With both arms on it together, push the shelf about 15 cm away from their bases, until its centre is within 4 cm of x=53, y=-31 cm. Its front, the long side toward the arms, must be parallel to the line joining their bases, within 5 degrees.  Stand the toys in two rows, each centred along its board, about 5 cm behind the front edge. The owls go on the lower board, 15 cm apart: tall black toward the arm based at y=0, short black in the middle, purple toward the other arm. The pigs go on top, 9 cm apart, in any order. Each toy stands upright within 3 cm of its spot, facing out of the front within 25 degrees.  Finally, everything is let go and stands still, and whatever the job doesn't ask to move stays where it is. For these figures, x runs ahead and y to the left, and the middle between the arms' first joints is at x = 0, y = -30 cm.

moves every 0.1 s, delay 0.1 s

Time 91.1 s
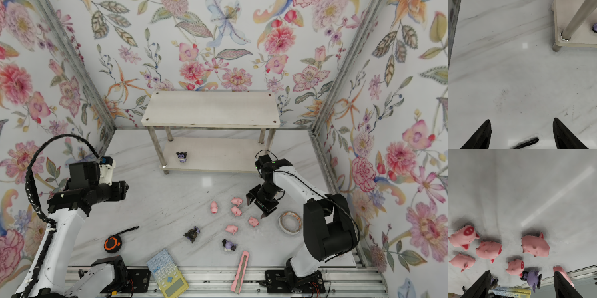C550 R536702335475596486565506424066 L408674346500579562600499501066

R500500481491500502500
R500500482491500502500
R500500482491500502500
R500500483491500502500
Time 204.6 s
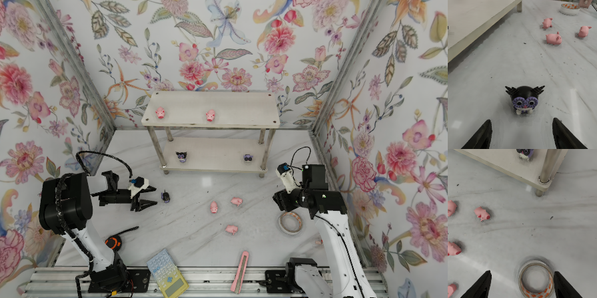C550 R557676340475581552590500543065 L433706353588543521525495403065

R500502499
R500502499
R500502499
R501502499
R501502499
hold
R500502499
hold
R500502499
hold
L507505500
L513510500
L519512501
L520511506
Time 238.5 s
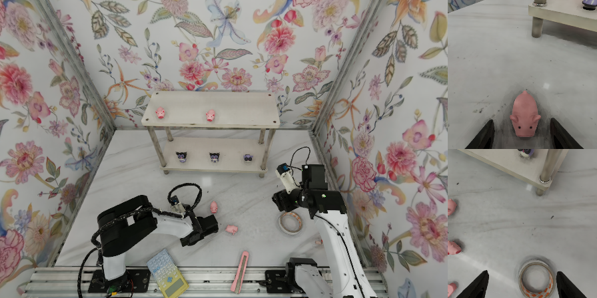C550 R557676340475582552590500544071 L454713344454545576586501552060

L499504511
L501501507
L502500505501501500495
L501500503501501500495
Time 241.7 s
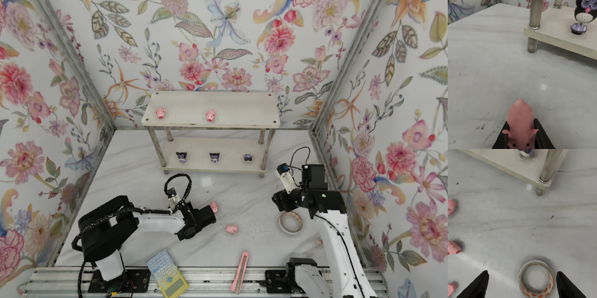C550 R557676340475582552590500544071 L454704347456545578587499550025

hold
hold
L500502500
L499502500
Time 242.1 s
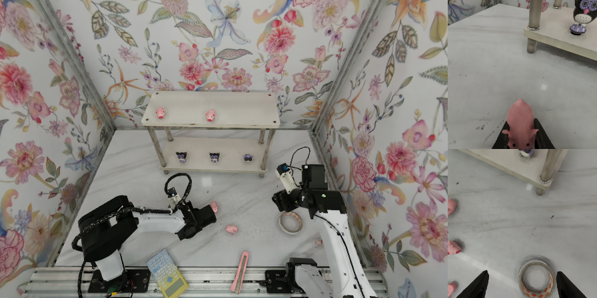C550 R557676340475582552590500544071 L454703347455545578587500550025

L499502500
L505487506499501501500
L511471512499502501500
L518451519499505500500
L520438521499507500500
L518431520498508500500
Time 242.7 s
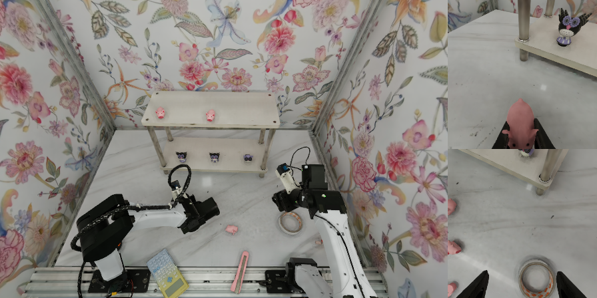C550 R557676340475582552590500544071 L460692352458544579588499548025

L517430519497509501500
L515433517495511502500
L515435516494512502500
L513434515495513501500
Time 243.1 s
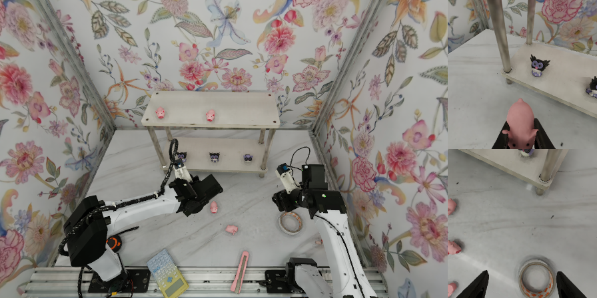C550 R557676340475582552590500544071 L465669360463544582591500541025

L514432515496514500500
L511430511497515500500
L510428509498515499500
L508427509500517498500
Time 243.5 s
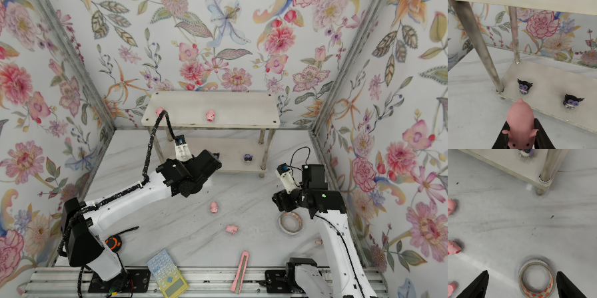C550 R557676340475582552590500544071 L469647366472545585595501531025

L507427510501518498500
L509436520499520498500
L513441530498521498500
L517461539497521499500
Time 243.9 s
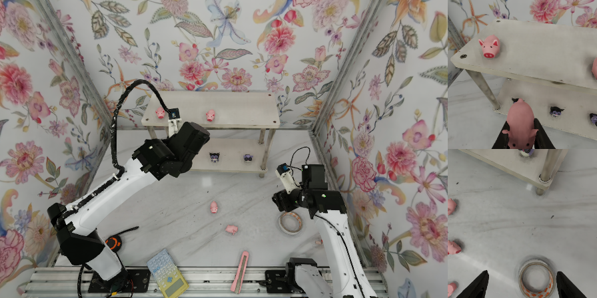C550 R557676340475582552590500544071 L468623372484543589598498519025

L522483543495521501500
L522498532494519502500
L521498528496518500500
L519493525499517497500
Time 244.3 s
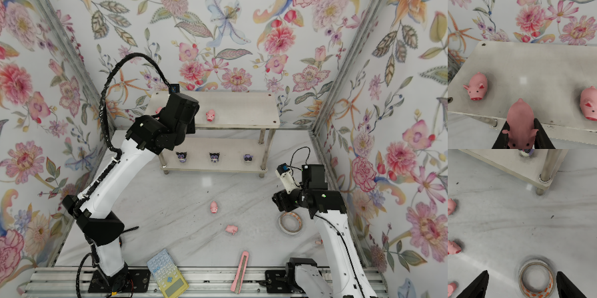C550 R557676340475582552590500544071 L470621384492548587600503507025

L516489524501514495500
L515489523502512495500
L516493518503510495500
L516495515503509495500
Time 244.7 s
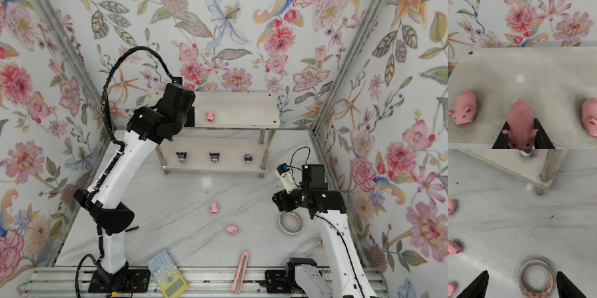C550 R557676340475582552590500544071 L470621391499550587600504499025

L515495513503507495500
L515494515504505494500
L515495514505504494500
L514495510505503494500
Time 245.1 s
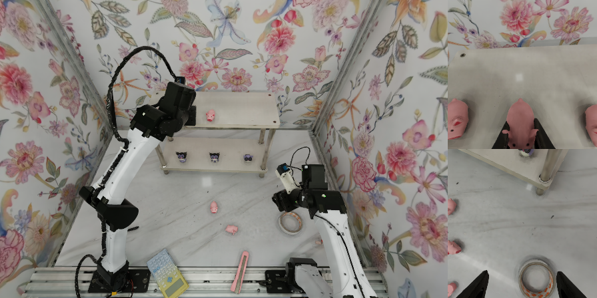C550 R557676340475582552590500544071 L471623394499551586600505498025

L513494508505503493500
L512492507506502492500
L512491507507502492500
L511490506507502492500
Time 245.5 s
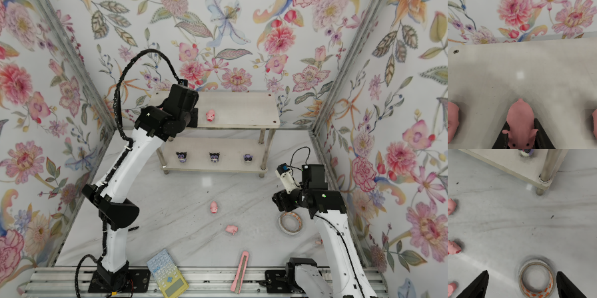C550 R557676340475582552590500544071 L472628396498554584600507497025

L510484504509501491500
L510485503508502491500
L510487502507502491500
L509488502507502492500
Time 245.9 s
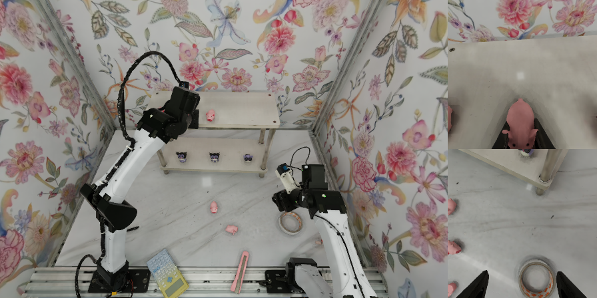C550 R557676340475582552590500544071 L472628396499552585600506498025

L509490502506502492500
L509491502506502492500
L509492502505502493500
L509493502505502493500
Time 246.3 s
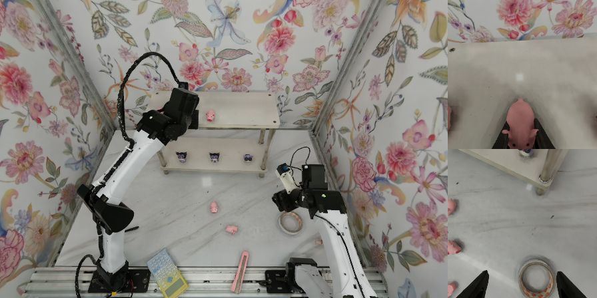C550 R557676340475582552590500544071 L472628396499550586600505498025

L509493502504502493500
L510493502504502494500
L509493502504502494500
L510493502504502494500
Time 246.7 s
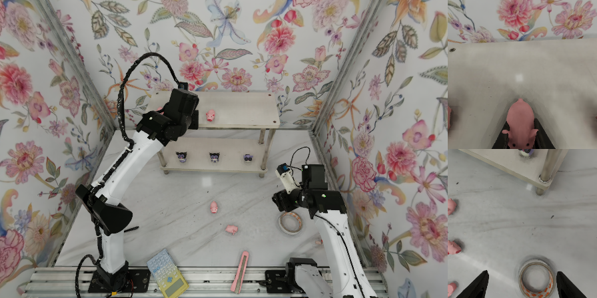C550 R557676340475582552590500544071 L472628396499550587600505498025

L510493502504502494500
L509492502503502494500
L507493501503502495500
L506493501502502496500
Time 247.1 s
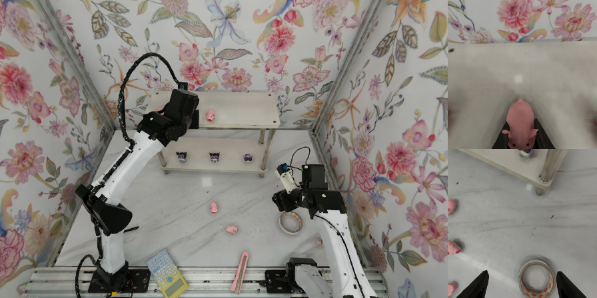C550 R557676340475582552590500544071 L473628397500549587600502499025

L505493500502502497500
L503493499502501498500
L501493499
L500494499
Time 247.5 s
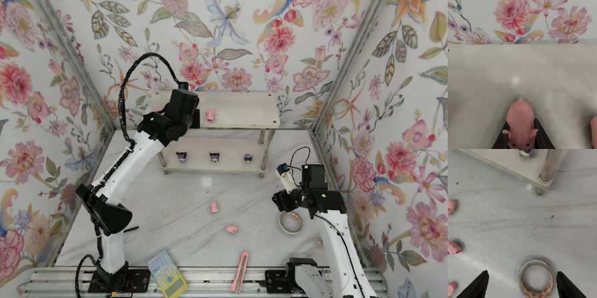C550 R557676340475582552590500544071 L474628397502548588600500497025

L499494498
L499495498
L499495499
L498495499
L498496499
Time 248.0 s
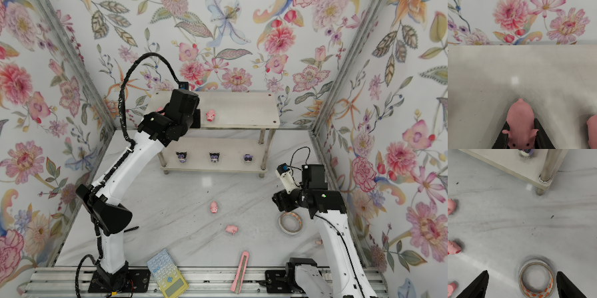C550 R557676340475582552590500544071 L474628397503548588600500497025

L498496499
L498496499
L498497499
L498498500
L498499500
hold
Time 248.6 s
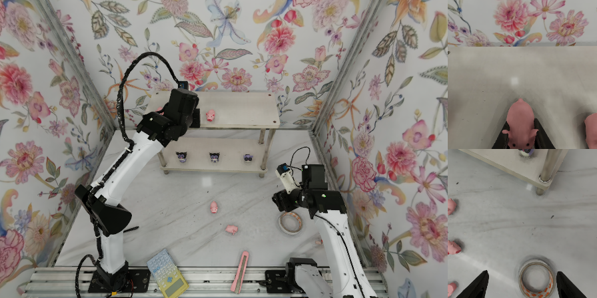C550 R557676340475582552590500544071 L474627397503547588600500497025

hold
hold
hold
R494502498500493496505 L500501500499500500531
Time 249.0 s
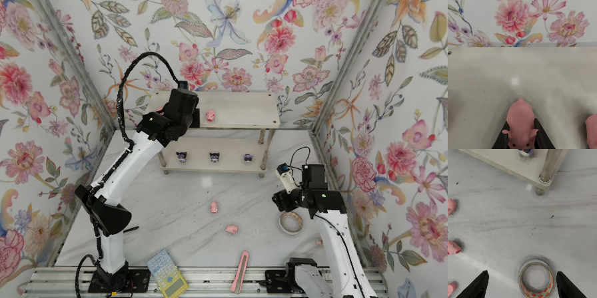C550 R557676340475582552590500544071 L474627397502547588600500498025

R488505497500486493505 L500501500499500500531
R483507496501480490500 L500496494499500500518
R481509495501476488500 L500491487
R482509494501475487500 L498485475498501500500
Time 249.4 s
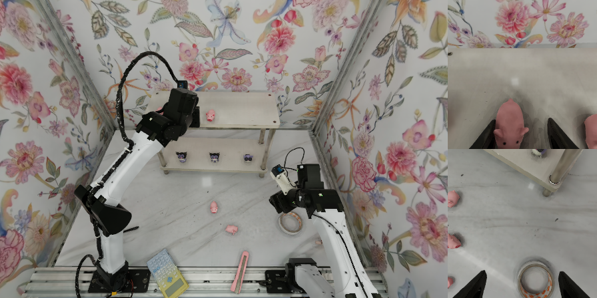C550 R553678339473583548582494557075 L474625396503546589600499498055

R482510493501474487500 L495482465497502501500
R484510493501477488500 L484491460494504502500
R487509494501479489500 L474502460491505504500
R489509494501481490500 L470517462487507505500
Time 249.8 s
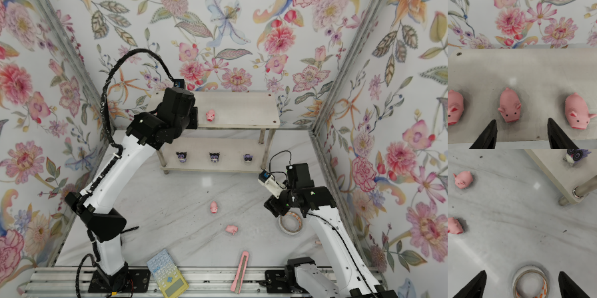C550 R548680338472586543565485574075 L471618385506546588600498494055

R489509494501482490500 L473531467484509506500
R489509493501482490500 L477541471483511507500
R489509493500482491500 L480546471482512507500
R493508495500487493500 L489537480486510505500
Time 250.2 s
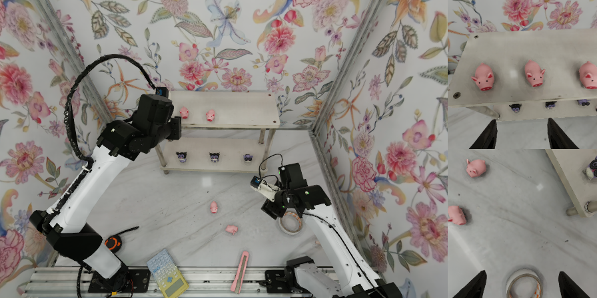C550 R544681337472587539549478584075 L461623374509556582599501489055

R493509494500487493500 L488534482487510504500
R492508493500486492500 L486537482488510503500
R489509493500484492500 L481544479486511504500
R493509494499488493500 L488533484489509503500
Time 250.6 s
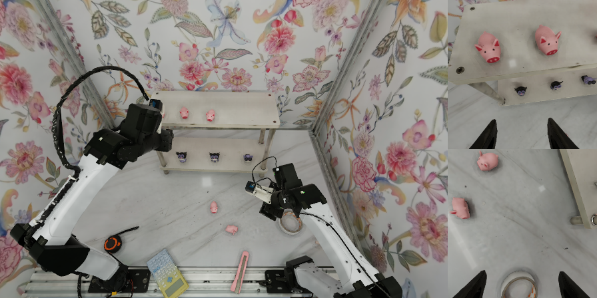C550 R541683336472589536536475590075 L453632368511564576599502484055

R493508494500488493500 L491529486491510502500
R493508493500486493500 L489535486491511502500
R490509492500484492500 L482545483489511503500
R493508494500488493500 L489533488492509502500
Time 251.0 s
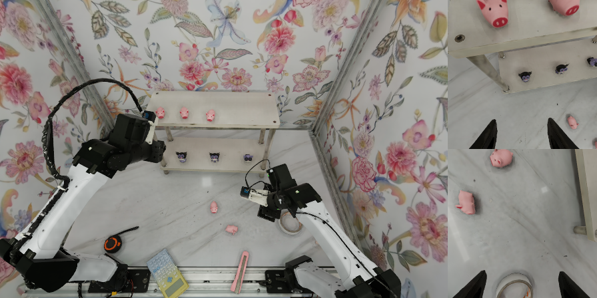C550 R538684334473590533523473593075 L446640362513570570598503479055

R493508494500487493500 L492529488493510500500
R493508494500486493500 L492531487493510500500
R491509493500484492500 L485540483491510501500
R494508494500487493500 L492531487492509500500
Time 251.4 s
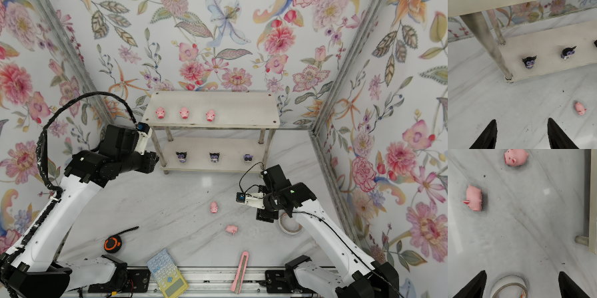C550 R536686333474592530509471595075 L440648357516574566597503474055

R494507494501487493500 L493530487493510500500
R493507494501486493500 L492533485493511500500
R491508493501484492500 L486542480491511500500
R493507494500488493500 L493532485493509500500
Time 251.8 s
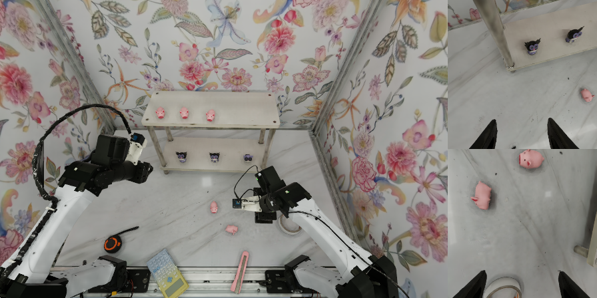C550 R533688332476593528495470595075 L434656352518577561595502469055

R494507495501487493500 L495531486494510499500
R493507495501486493500 L494533484494510499500
R491507494501483492500 L488541479492510499500
R489508493502481491500 L487542477492510499500
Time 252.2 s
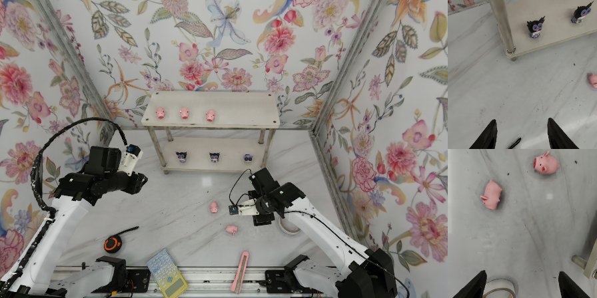C550 R531690330478594525480471594075 L429664346519579558594502466055

R488508492503478490500 L489542478493511499500
R491506494503483492500 L496533483494510498500
R490507495503481491500 L503521490495509498500
R489508495503479490500 L508511497497508497500
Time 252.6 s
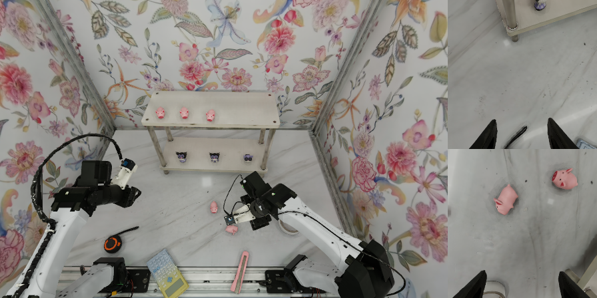C550 R527692328481596523461471588075 L424673341520582554592502462055

R487509493503476489500 L507509498496506497500
R486508492503475489500 L507510498496505497500
R486507493504474489500 L506510497496504497500
R486508493504474489500 L506510497495503497500
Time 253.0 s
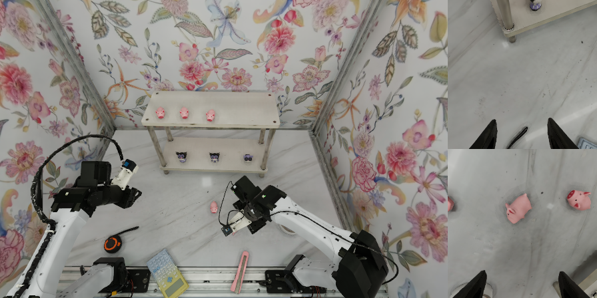C550 R523695325486597520438476575075 L424673341522581554591502459055

R487508493504473489500 L504510498495503497500
R487508492504473488500 L503508498496502498500
R487508492504473488500 L502505498
R488508491504473488500 L502502497
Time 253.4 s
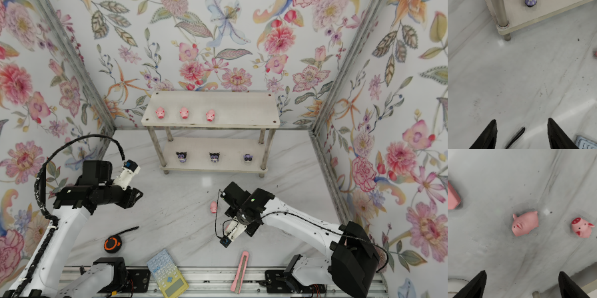C550 R518698322490598519419481555075 L425675341525582551590499457055

R493506494503481491500 L501501498
R495505495503483492500 L500501498
R495505496503484492500 L500501498
R494505495503483492500 L500501498
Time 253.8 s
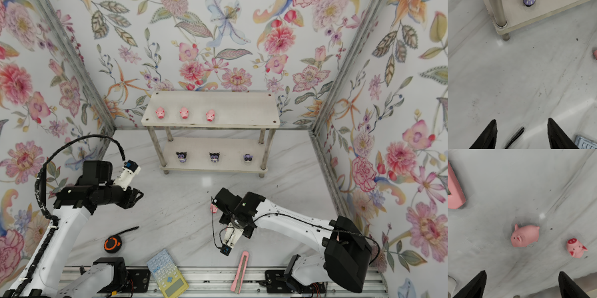C550 R515700320493598520409486538075 L425675341526582551590499457055

R496504496502487493500
R497504496502488493500
R497504496502488493500
R497505495502487493500
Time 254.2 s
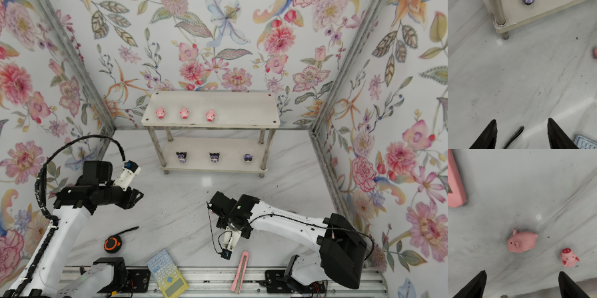C550 R513701319495598521404490527075 L425675341526583550590498457055

R497505495502487492500
R499504496502489493500
R500503497501492495500
R503502498501495496500
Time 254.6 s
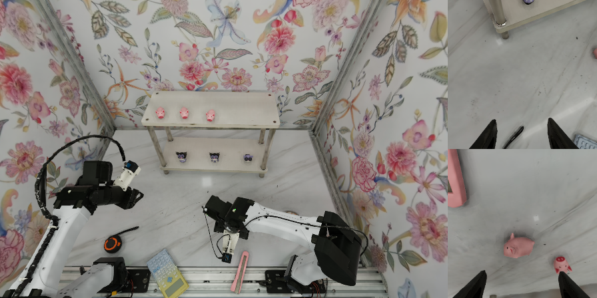C550 R511702318497598521402493517075 L425675341526583550590498457055

R504501499501497496500
R504501498501498496500
R504501498500498497500
R504502498500498497500
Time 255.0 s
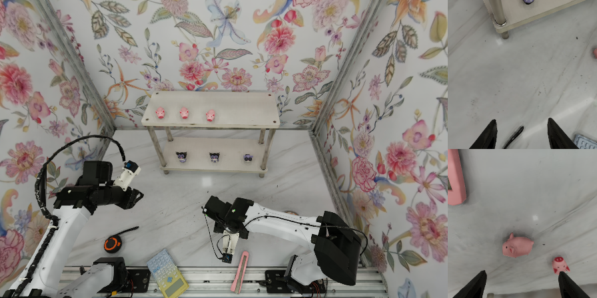C550 R511702318497597522401493515075 L425675340526583550590498457055

R504501498
R504502498
R503501498
R502501499
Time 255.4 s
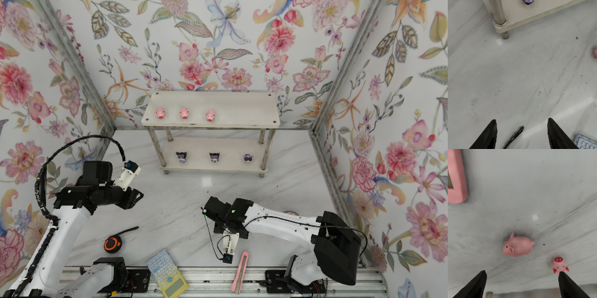C550 R511702318498597523401494514075 L425675340526583550590498457055

R502501499
hold
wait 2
R502508503500498501500
R504516507499496503500
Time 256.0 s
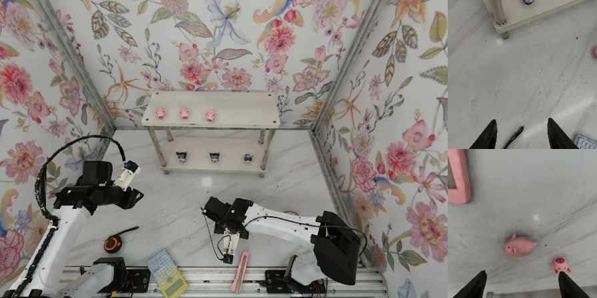C550 R512702318498597522401495513075 L425675340525583550590498457055

R505523508499495503500
R501525509499495505500
R494522509500496506500
R492520508500497505500
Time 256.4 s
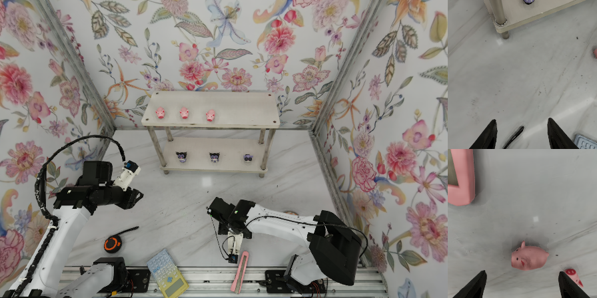C550 R515709319498598522400496509075 L425675340525583550590498457055

R492518507500499504500
R493516506500500504500
R495511504500500504500
R497507503500500503500
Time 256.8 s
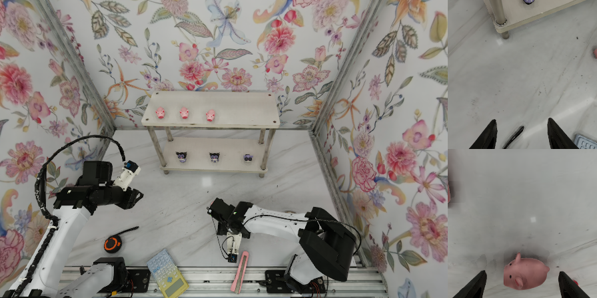C550 R513714321497598522400495508075 L425675340525583550590498457055

R497504502500501503495
R498503501499501503495
R499504501499501502492
R500504500499501502492
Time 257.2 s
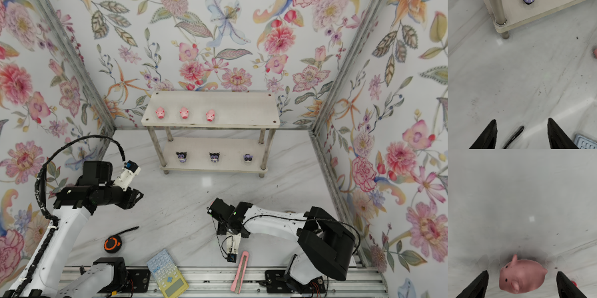C550 R512714321495597522400493507069 L425675340525583550590498457055

R500503500499501501492
R500502500499500501492
R499501500500500501492
R500500500500500500492
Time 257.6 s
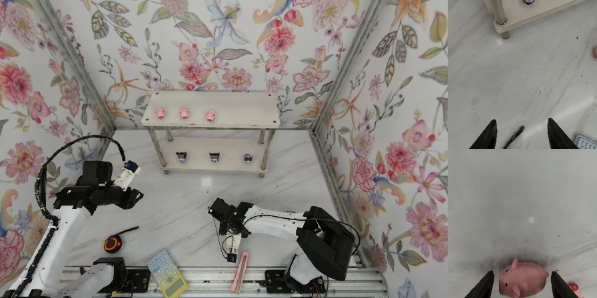C550 R512715321494597522401492508057 L425675340525583550590498457055

R500500500500500500492
R500500500500500500492
R500500500500500500492
R500500500500500500492
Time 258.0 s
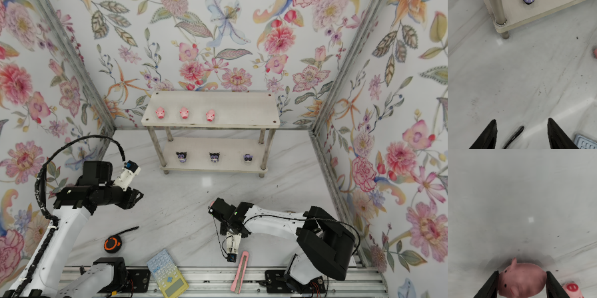C550 R512715321494597522401492508045 L425675340525583550590498457055

R500500500500500500492
R500500500500500500492
R501500500500500500492
R500500500500500500495
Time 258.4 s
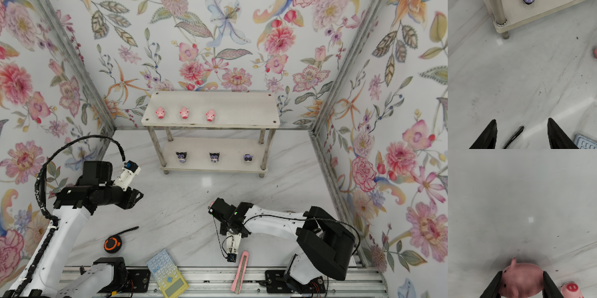C550 R512715321494597522401492508040 L425675340525583550590498457055

R501500500500500500495
R500496500500500500506
R501493500
R500485500
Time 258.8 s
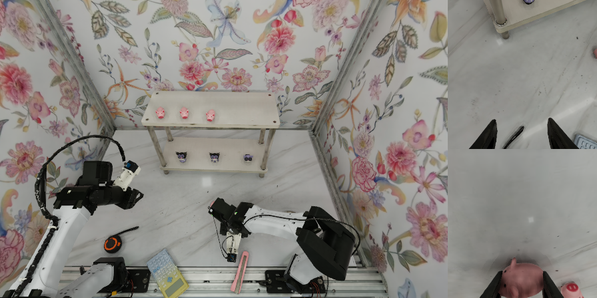C550 R512715321494597522401492508040 L425675340525583550590498457055

R500478500
R499468501
R498462501
R500470500
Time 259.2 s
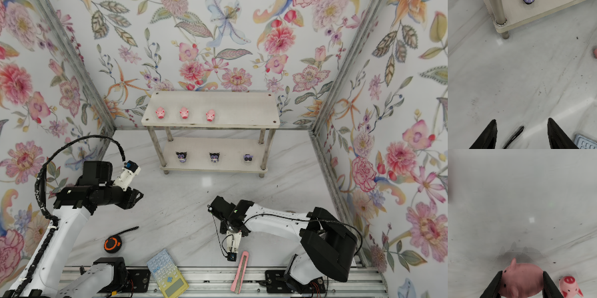C550 R512709322494597522401492508040 L425675340525583550590498457055

R502481499
R503491498
R502492499
R499492501
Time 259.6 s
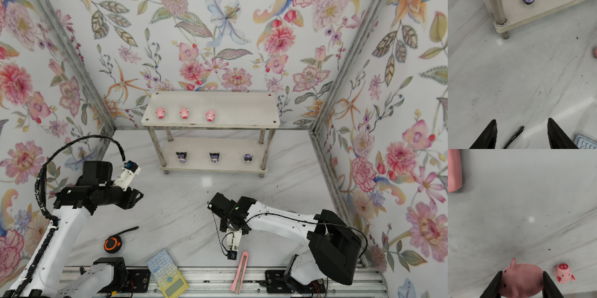C550 R513706321495598521401493508040 L425675340525583550590498457055

R499492501
R498492502
R498493501
R499496501
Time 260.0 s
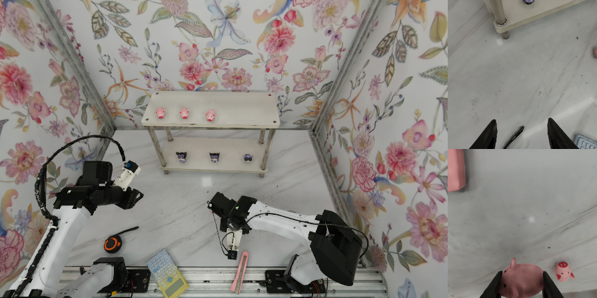C550 R513705321494598521401492508040 L425675340525583550590498457055

hold
hold
hold
R496489507498506505500
R493477514495512509500
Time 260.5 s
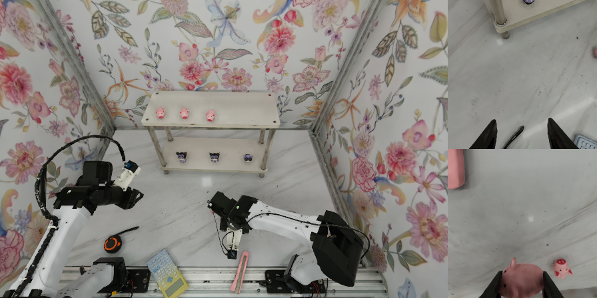C550 R513704322494598521401492509040 L425675340525583550590498457055

R490466520493516514500
R489464519492518516500
R492466515489518516500
R492467513488518516500
